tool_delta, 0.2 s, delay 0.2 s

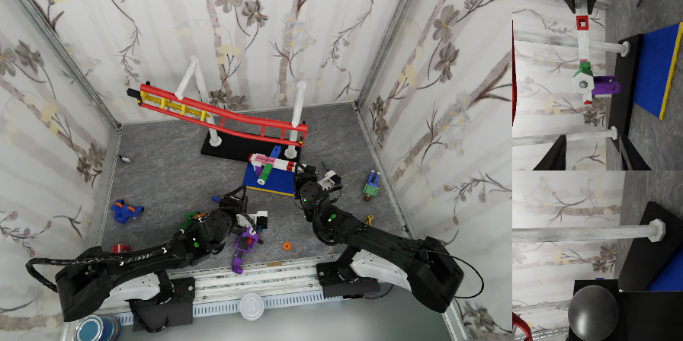R 125 761 452, -14 22 97, 6 98 -21, 19. L -55 764 361, 42 24 88, 1 96 -26, 47. Camera 961, -2 86 51, 100 2 0

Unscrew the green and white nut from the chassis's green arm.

R493501504498497499485 L527487512507495492501
